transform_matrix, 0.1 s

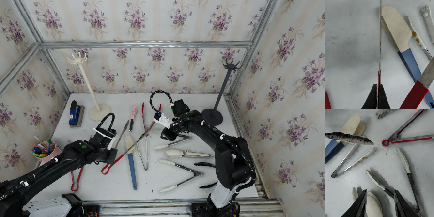R 337 -89 132, 21 48 -85, 86 -50 -7, 39. L 235 169 105, 39 -13 -91, -27 -96 2, 4. Camera -136 -58 891, 65 -2 -76, -2 -100 2
right matrix: 0.459 0.862 0.214 0.337 0.717 -0.501 0.485 -0.089 0.525 -0.069 -0.848 0.132; gripper: 0.039
left matrix: 0.879 -0.274 0.391 0.235 -0.243 -0.962 -0.126 0.169 0.411 0.016 -0.912 0.105; gripper: 0.004

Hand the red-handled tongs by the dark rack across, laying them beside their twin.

right matrix: 0.643 0.678 0.356 0.363 0.570 -0.734 0.370 -0.082 0.512 -0.035 -0.858 0.121; gripper: 0.040
left matrix: 0.910 -0.004 0.414 0.210 -0.011 -1.000 0.016 0.221 0.414 -0.019 -0.910 0.097; gripper: 0.000
